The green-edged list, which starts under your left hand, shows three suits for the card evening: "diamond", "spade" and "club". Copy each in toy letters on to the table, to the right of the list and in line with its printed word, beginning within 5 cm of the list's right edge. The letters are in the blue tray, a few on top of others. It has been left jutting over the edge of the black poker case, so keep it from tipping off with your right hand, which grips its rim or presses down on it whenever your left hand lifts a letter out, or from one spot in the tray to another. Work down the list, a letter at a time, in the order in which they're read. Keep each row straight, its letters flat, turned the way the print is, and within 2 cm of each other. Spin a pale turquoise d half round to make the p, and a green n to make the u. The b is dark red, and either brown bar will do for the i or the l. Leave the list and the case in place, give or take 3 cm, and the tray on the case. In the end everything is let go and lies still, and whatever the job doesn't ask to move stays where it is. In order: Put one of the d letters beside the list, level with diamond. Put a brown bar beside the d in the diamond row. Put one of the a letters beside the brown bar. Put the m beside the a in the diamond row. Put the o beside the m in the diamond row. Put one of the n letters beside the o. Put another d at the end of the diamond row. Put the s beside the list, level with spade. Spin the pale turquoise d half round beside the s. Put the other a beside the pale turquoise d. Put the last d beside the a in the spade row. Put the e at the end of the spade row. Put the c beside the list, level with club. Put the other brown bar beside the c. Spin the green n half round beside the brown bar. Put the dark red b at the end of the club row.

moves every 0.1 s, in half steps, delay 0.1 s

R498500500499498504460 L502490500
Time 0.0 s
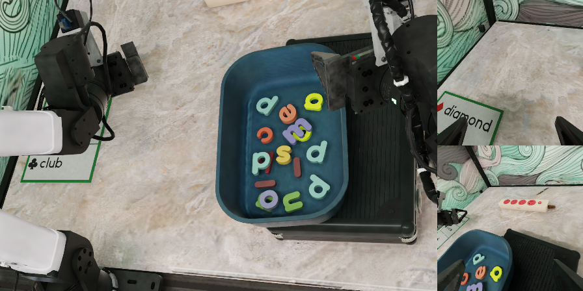C556 R484653360448530580584534541096 L381676399482549586598506517096

R496502503497494509460 L506478497
R494502503491488520460 L520460488500498500467
R493500505489482528460 L536440486500498498467
R489492504488478535460 L555436478493492497482
R484488501490476534471 L562446471485486495500
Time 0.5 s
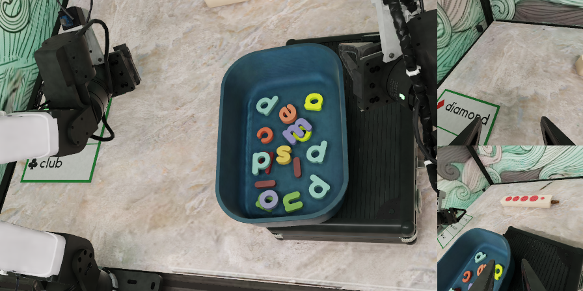C556 R484656361443531576580543542021 L386672396484550585599506515064

R481482497491476532487 L552466463479482496500
R479478498493476532500 L546482451473478495500
R482476499493478530500 L543486446469474495500
R482476501493478530500 L550480447469474495500
R484472503491478528500 L550478447471472495500
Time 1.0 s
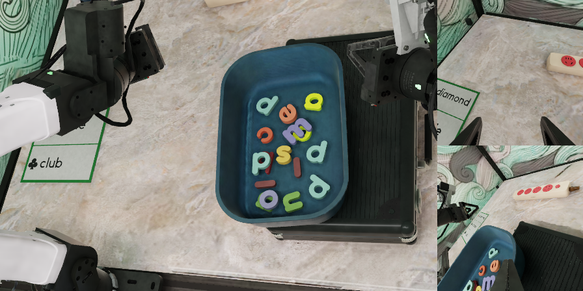C556 R483658361431528566566560544000 L402663391484560578598503518064

R485470507491478528500 L547488441467472498500
R485466509493478528500 L542494438465472498500
R485468507491478528500 L542488438467472498500
R485472505490476526500 L542484440469472497500
R487470504490476526500 L544484440469474499500
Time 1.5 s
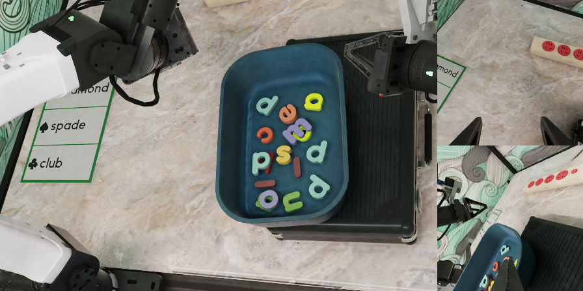C556 R482658361420523556552574543000 L417658384482574565596500528064

R487470506488476524500 L546486437469474497500
R487472504488476524500 L550490435467476498500
R487474504488476522500 L550490435467476496500
R489478504486476523500 L552494434466476494500
R490478504483476521500 L552496434466476494500
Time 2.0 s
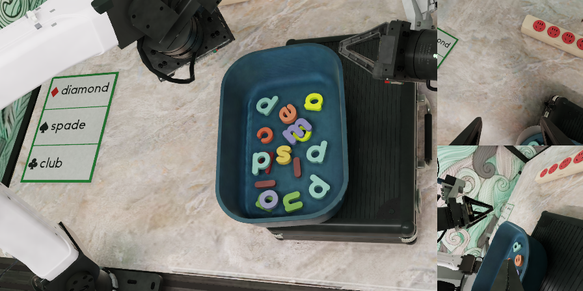C556 R481657362412518544536585538000 L432654376480584550592499538064

R492478503483476521500 L548498435469478495500
R494478501491482516500 L526500449475484498500
R494480501490482514500 L518504452476484500500
R492482501490482512500 L515504457476486500500
R495484507490482512500 L524502461475486498500
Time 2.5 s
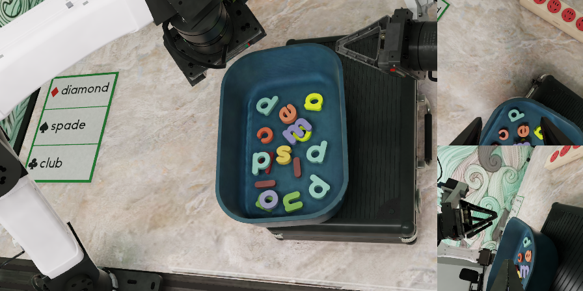C556 R480656363406513532523592531000 L443654369483591537588498548064

R497486505490484512500 L522504462477490498500
R498490502492486510500 L511504468482492501500
R496488503492486510500 L505504469484492503500
R497486505492484510500 L505506473486494502500
R497486507490484510500 L508506474486494502500
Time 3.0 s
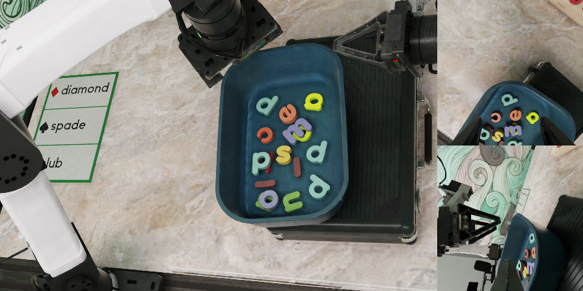C556 R479656363403510524516596524000 L448654366485595527585498552064

R497488507488484510500 L508506476488494502500
R497488505489486508500 L506504479489496504500
R497488505489486508500 L499504480491498506500
R497488505489484508500 L495502483493498505500
R497492505493488505500 L491502485493498507500
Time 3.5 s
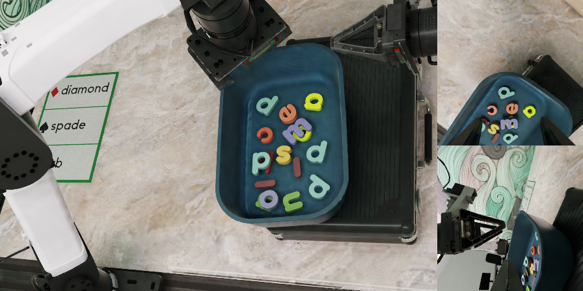C556 R479655363401507516509598516000 L451655364487596523584498555064

R499492504497492505500 L491500485495500507500
R500492502 L490500488495500507500
R501492504 L490500488495500507500
R501494504 L492500489495500507500
R501494506 L495500493
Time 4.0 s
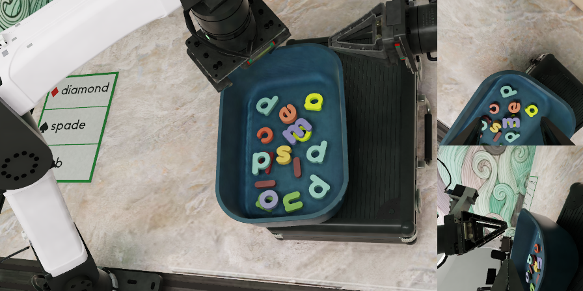C556 R478655363401505512507599513000 L450655363486597522584500555064

R501496506 L497500496
R501494504
R500496502
hold
hold
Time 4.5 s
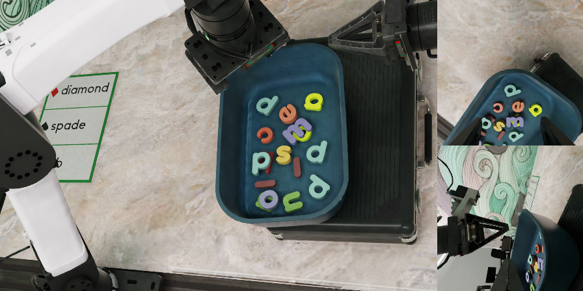C556 R478654364401505511506599514000 L449655362484597520584502555064

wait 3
R495512497 L502512502502500498483
R491522493500502498500 L504522501502500498483
R488538492500504498500 L506548501504500497491
R490550490498506498500 L508566499503502495500
R492546489498506498500 L508550501505502493500
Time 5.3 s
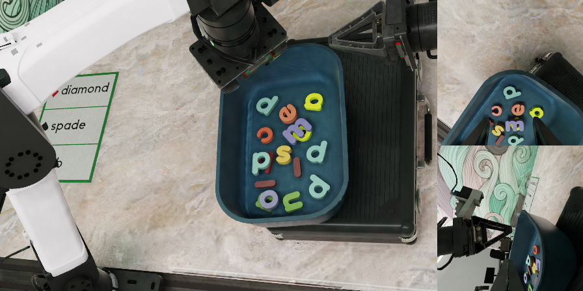C556 R478656364401504512506599516000 L449660362483597520584504555047

R490534490 L513538506507502491500
R491520493 L516530509508500488500
R493518493 L509534505508500488500
R492520491 L507530503507502491500
R492522489 L507522503507502491500
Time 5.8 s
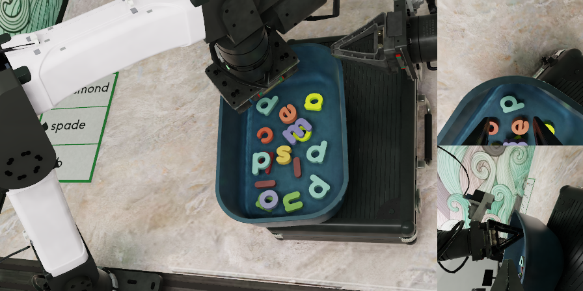C556 R478660364401504514507598516000 L450671362483597520584503555047

R494524489 L511510506508502488500
R494526489494500499500 L507508503507502491500
R494526489494500499500 L504506501507502493500
R494522489494502499500 L502502502505502493500
R494522489 L502496502505502493500
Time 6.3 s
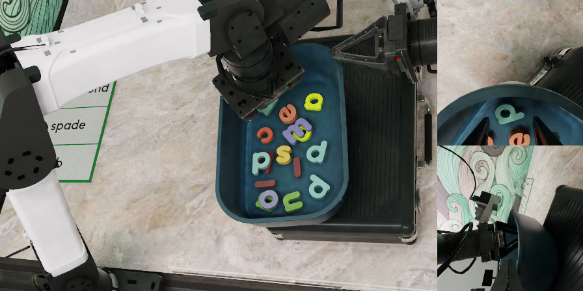C556 R478662364401504514507598516000 L450676362485597521584501555047

R494526489 L500492502505500495500
R494528489 L500490500503500495500
R494524489 L498490498
R494522489492500499500 L498490498
R494522489491500497500 L498490498
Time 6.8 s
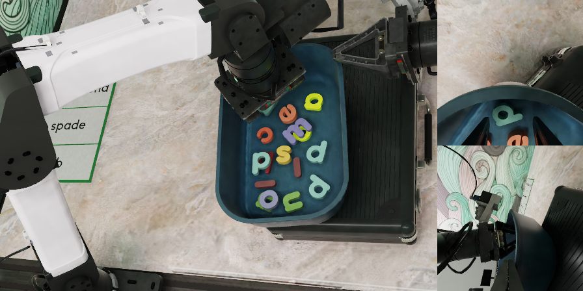C556 R478663364401504514506598518000 L451677362486597522584500554047

R494522489489500498500 L498490498
R494522489489502498500 L498490500
R494522487489500498500 L500494500
R494522487489500498500
R494520489487498498500
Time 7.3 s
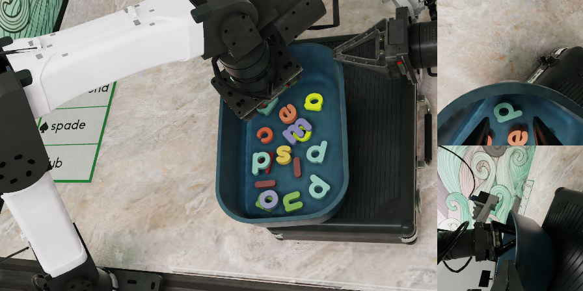C556 R478663364401503515506598520000 L451675362488597523584497554047

R494520489487498498500
R494522489487498498500
R494520489487498498500
R494520489487498498500
R494522489487498498500
R494522489487498498500 L498506500500502502500
R494524489487498498500 L498512500499504504500
R494526489487498498500 L496516501497504505500
R494528489486498498500 L498520502497504507500
R494528489486498498500 L496524501497504507500
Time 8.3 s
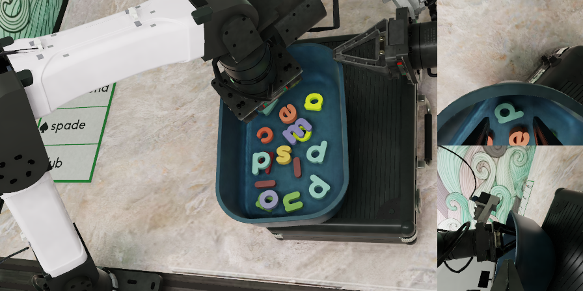C556 R478663364401503515506598521000 L451675362488597523584498554047

R494528489486498498500 L496528501495504509500
R494528489486496498500 L496528501495504509500
R494528489486496498500 L496526501495504509500
R494528489486496498500 L496522501495504509500
R494528489486498498500 L496520501495504507500
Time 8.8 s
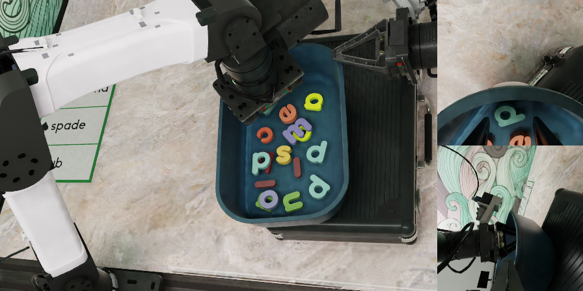C556 R478663364401503516506598521000 L450677362487597522584499554047

R494530491486498498500 L496520501495504507500
R494530491484498499500 L498516500497502507500
R494528489484496499500 L498508502
R494530489483496497500
R494530489483496497500
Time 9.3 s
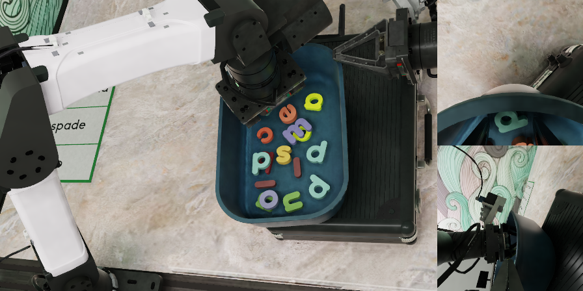C556 R478663364401503516506597522000 L450679362485597521585502553047

R494528491484498499500
R494528491484498499500 L498504502500500500484
R494528491482498499500 L498504502500500500484
R494530489481498497500 L496502499500500502491
R494530489481496497500 L495502497
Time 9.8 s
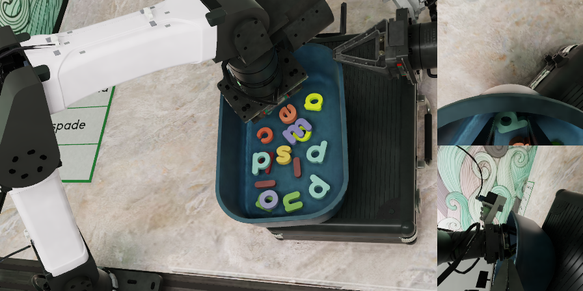C556 R478663364401503516506597522000 L451679362485597521585501553034

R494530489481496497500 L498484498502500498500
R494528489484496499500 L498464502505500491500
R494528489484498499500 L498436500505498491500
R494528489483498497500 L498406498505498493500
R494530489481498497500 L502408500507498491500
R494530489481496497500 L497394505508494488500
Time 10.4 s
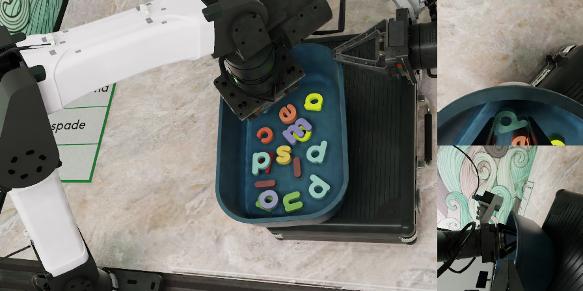C556 R478663364401503516506597523000 L451675362484597521585502553034

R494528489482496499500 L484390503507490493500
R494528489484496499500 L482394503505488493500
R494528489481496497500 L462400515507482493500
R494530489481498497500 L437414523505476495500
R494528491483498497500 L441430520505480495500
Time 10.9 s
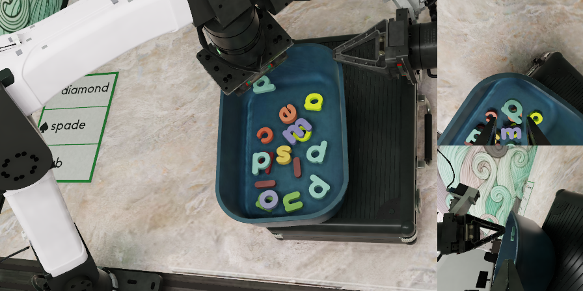C556 R478663364401503516506597523000 L449662364485597521583500556032

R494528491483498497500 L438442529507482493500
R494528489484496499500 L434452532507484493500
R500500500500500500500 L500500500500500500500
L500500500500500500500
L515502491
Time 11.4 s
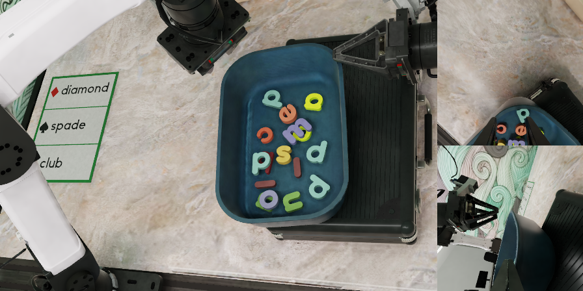C556 R478663364401503516506597523000 L439658369482596519577502564032

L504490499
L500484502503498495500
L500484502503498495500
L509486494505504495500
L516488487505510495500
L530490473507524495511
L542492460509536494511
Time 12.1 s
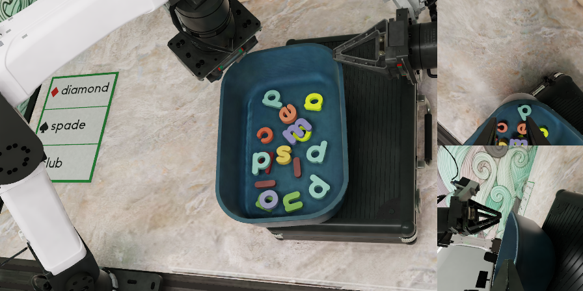C556 R478663364401503516506597523000 L441660367481596518579504561034

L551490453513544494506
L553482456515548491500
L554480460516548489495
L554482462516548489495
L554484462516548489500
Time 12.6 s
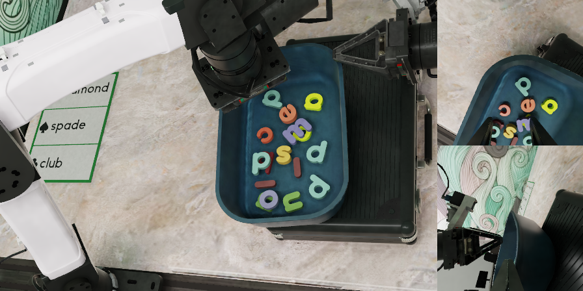C556 R478663364401503516506597523000 L450662356486596525593504537039

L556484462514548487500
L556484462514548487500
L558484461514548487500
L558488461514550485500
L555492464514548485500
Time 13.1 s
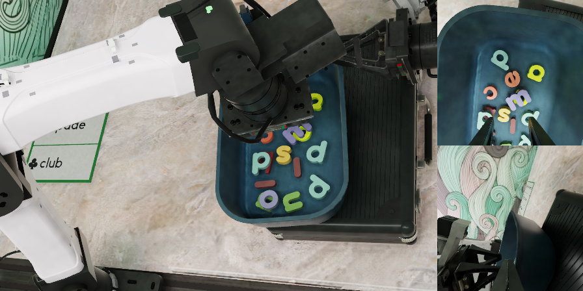C556 R478663364401503516506597523000 L459665346495595530600503506038

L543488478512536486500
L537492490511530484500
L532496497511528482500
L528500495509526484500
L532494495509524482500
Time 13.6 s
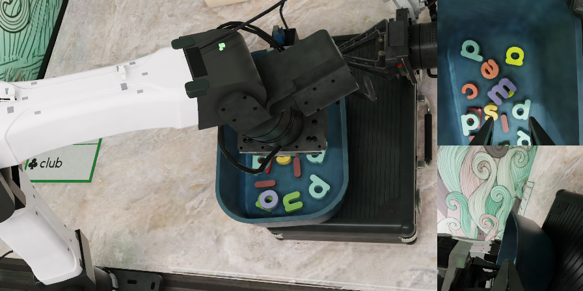C556 R478663364401503516506597523000 L463670341502595533599503485038

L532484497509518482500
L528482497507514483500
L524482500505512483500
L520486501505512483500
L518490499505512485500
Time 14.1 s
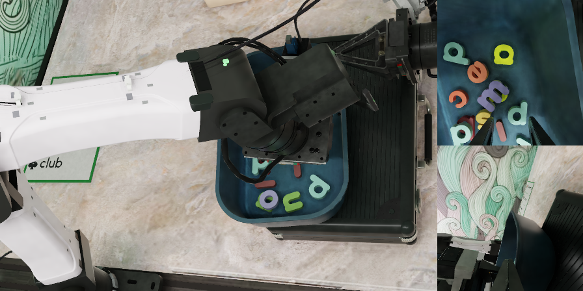C556 R478663364401503516506597523000 L465673341507594534597502476038

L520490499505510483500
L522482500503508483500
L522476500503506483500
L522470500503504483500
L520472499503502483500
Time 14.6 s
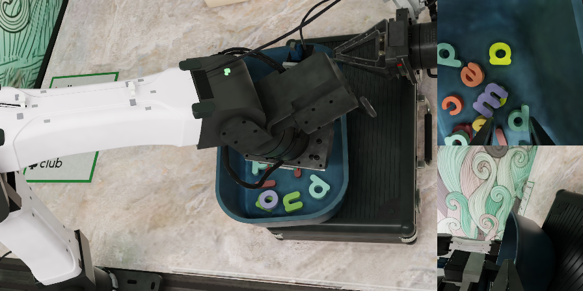C556 R478663364401503516506597523000 L465676341508594534596502471038

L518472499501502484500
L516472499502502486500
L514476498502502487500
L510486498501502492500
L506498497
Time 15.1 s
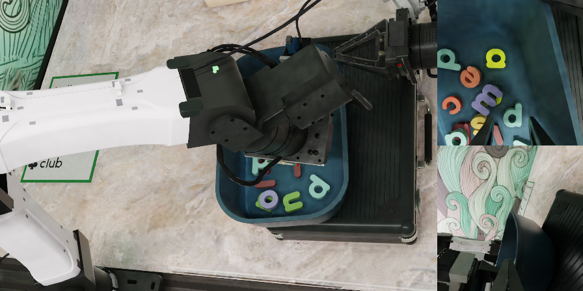C556 R478663364401503516506597523000 L467672341514592535596497471038

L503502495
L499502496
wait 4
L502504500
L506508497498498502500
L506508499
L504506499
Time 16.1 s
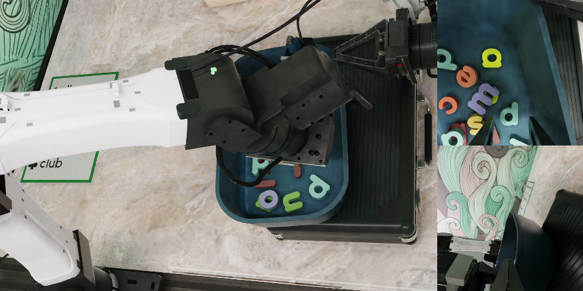C556 R478663364401503516506597523000 L468672340516592535595495470038

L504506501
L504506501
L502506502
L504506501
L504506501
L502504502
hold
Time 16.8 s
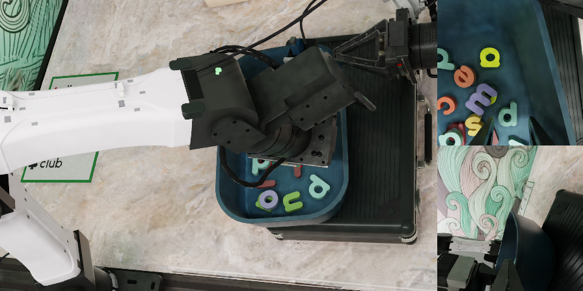C556 R478663364401503516506597523000 L468673340515593535595496470038

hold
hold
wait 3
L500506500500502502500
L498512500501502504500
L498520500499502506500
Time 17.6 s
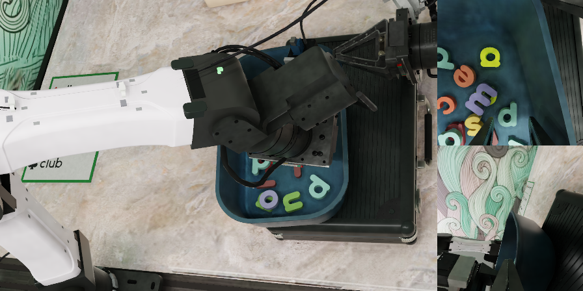C556 R478663364401503516506597523000 L468673340514593534596496471038

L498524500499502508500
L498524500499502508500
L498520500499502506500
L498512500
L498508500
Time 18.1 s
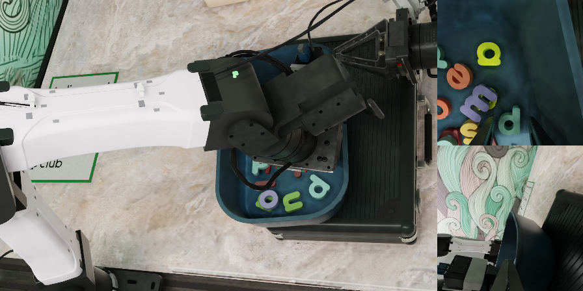C556 R478663364401503516506597523000 L468677340510594533596500471038

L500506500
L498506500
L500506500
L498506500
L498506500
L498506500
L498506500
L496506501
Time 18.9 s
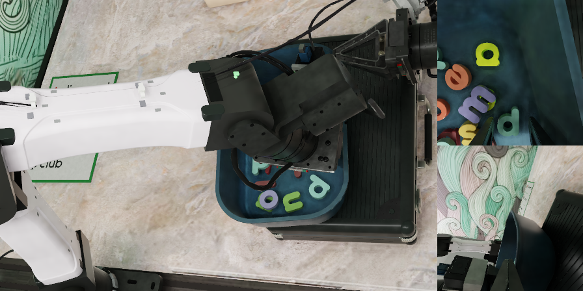C556 R478663364401503516506597523000 L468677340511594533596500471038

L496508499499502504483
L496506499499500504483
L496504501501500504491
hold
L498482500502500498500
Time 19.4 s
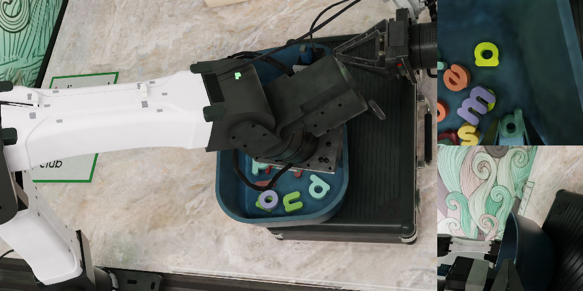C556 R478663364401503516506597523000 L468678340510594533595500470024

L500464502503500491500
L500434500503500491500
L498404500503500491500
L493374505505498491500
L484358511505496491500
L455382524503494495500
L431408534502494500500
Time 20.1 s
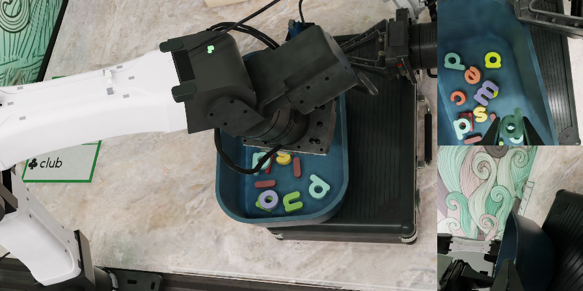C556 R478663364401503516506597523000 L468663341513593534595498470024

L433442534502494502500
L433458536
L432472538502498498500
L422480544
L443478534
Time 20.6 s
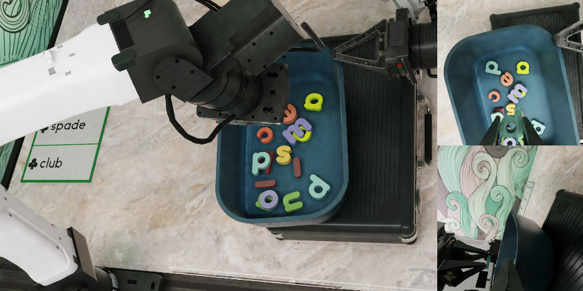C556 R478663364401503516506597523000 L456656348509593535597500474024

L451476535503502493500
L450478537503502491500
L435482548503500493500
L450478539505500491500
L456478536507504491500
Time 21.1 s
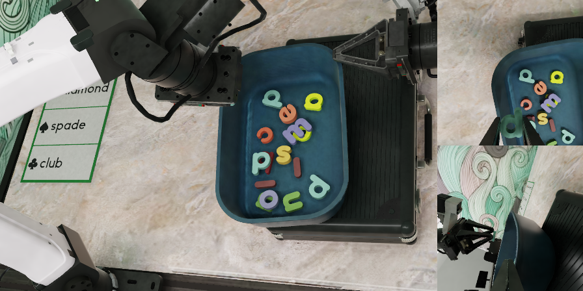C556 R478663364401503516506597523000 L442656357506594534597502478024

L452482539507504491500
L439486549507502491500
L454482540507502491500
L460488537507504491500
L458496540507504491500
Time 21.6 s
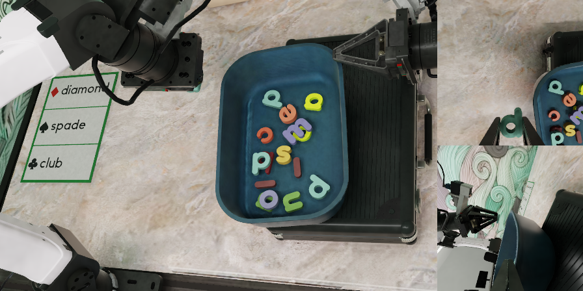C556 R478663364401503516506597523000 L430657364505594533598502480024

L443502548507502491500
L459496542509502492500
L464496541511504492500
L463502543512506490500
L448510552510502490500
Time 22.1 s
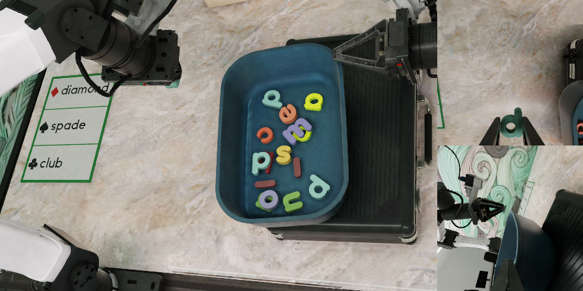C556 R478663364401503516506597523000 L419662371505595532598502480024

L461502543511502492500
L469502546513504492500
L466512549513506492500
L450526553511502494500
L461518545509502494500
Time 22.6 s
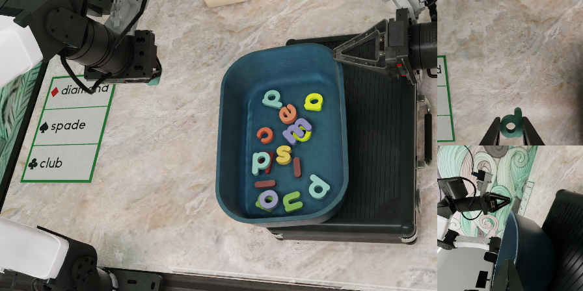C556 R478663364401503516506597523000 L408667378505594533598501482024

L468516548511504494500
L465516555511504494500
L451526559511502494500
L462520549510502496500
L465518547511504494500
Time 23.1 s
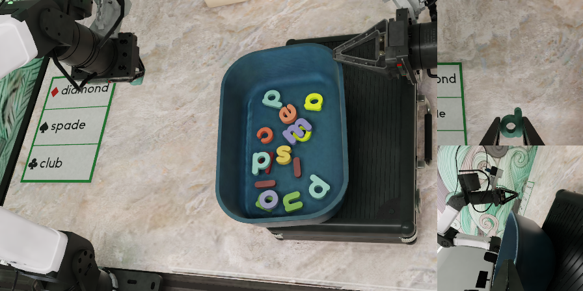C556 R478663364401503516506597523000 L396675385504595532599501485024

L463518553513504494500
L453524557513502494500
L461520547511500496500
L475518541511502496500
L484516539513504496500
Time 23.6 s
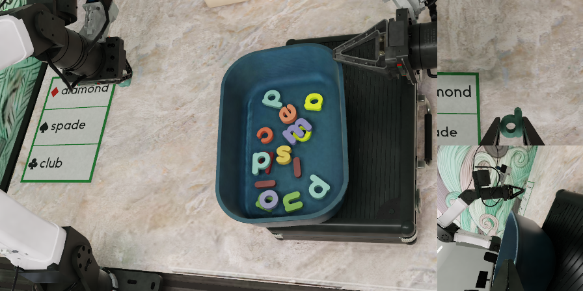C556 R478663364401503516506597523000 L387682392504595532599501486024

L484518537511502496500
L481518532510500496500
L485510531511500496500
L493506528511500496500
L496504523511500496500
